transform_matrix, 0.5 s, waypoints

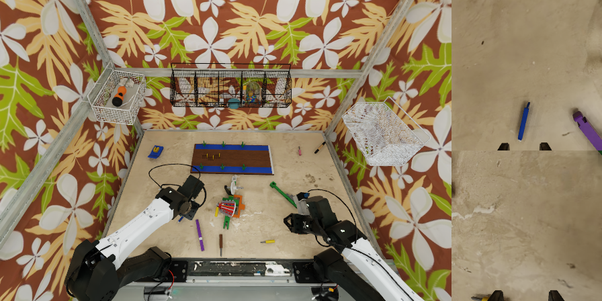R 166 -199 86, 41 38 -83, 10 -92 -37, 32. L 215 224 99, 35 9 -93, -38 -89 -23, 23. Camera -109 64 874, 63 0 -78, 0 -100 1
right matrix: 0.905 0.101 0.412 0.166 -0.069 -0.923 0.378 -0.199 0.419 -0.371 -0.829 0.086; gripper: 0.032
left matrix: 0.856 -0.384 0.347 0.215 -0.439 -0.894 0.095 0.224 0.274 -0.233 -0.933 0.099; gripper: 0.023

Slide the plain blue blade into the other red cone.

right matrix: 0.868 -0.214 0.447 0.161 -0.379 -0.868 0.321 -0.229 0.320 -0.448 -0.835 0.116
left matrix: 0.815 -0.579 -0.013 0.203 -0.579 -0.815 0.006 0.255 -0.014 0.002 -1.000 0.079; gripper: 0.022
